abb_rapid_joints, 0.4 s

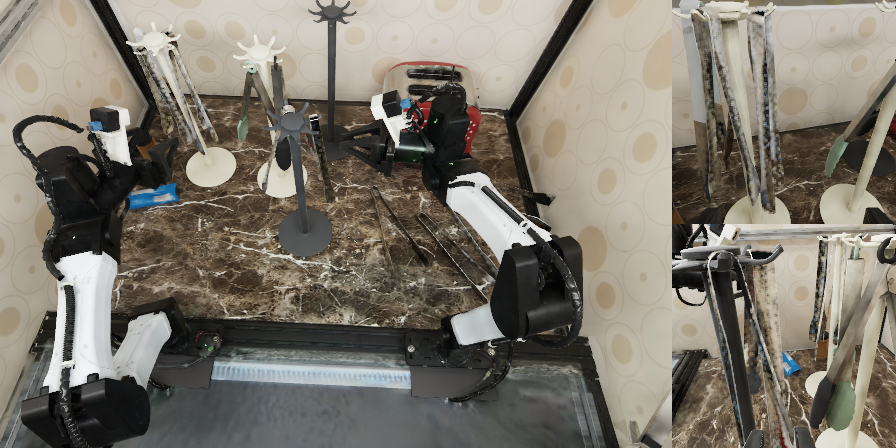R joints 16 83 60 15 -68 -6, 317 -53 320, 10 99 -5, 99 -11 -5, 15. L joints 18 43 43 -9 32 5, 301 310 322, 96 -25 -14, -25 -97 1, 73. Camera -158 -40 862, 48 0 -88, 4 -100 2
T_ROB_R: MoveAbsJ [15.9,83.3,59.9,14.6,-67.8,-5.6], vmax, fine, tool0;
T_ROB_R: g_MoveTo 15.0;
T_ROB_L: MoveAbsJ [17.7,43.4,43.2,-9.2,31.8,5.3], vmax, fine, tool0;
T_ROB_L: g_MoveTo 72.5;

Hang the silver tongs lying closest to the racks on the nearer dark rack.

T_ROB_R: MoveAbsJ [13.7,81.6,61.5,-13.6,-54.7,-15.0], vmax, fine, tool0;
T_ROB_R: g_MoveTo 20.7;
T_ROB_L: g_MoveTo 72.2;
